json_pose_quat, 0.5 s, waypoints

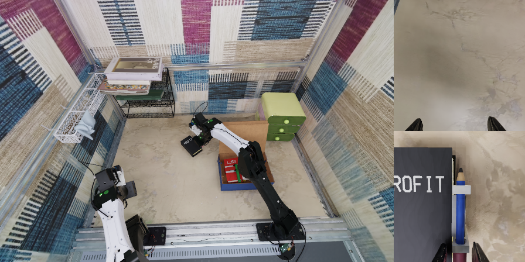R 470 30 51, 26 21 -94, 61 -79 0, 27. L 178 388 104, 43 14 -89, 30 -95 0, 61. Camera -109 46 883, 63 0 -78, -3 -100 -3
{"right": {"position": [0.470, 0.030, 0.051], "rotation": [0.057, -0.933, -0.319, -0.160], "gripper": 0.027}, "left": {"position": [0.178, 0.388, 0.104], "rotation": [0.036, -0.961, -0.148, -0.230], "gripper": 0.061}}

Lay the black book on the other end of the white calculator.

{"right": {"position": [0.473, 0.031, 0.049], "rotation": [0.058, -0.932, -0.318, -0.165], "gripper": 0.026}, "left": {"gripper": 0.060}}
